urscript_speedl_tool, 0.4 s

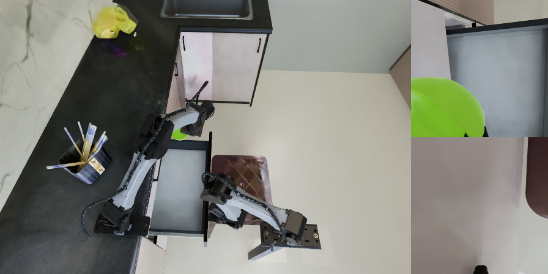R 17 1204 286, -49 84 24, 86 51 -6, 0. L -95 938 625, -31 91 28, 93 35 -11, 5. Camera 907, -1 84 54, 100 1 0

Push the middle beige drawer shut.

speedl(in_tool([-0.010, -0.041, 0.036, 0.03, 0.00, 0.02]), a=5) # right
rq_move(255) # right
speedl(in_tool([0.041, -0.042, -0.099, -0.09, -0.01, -0.08]), a=5) # left
rq_move(255) # left
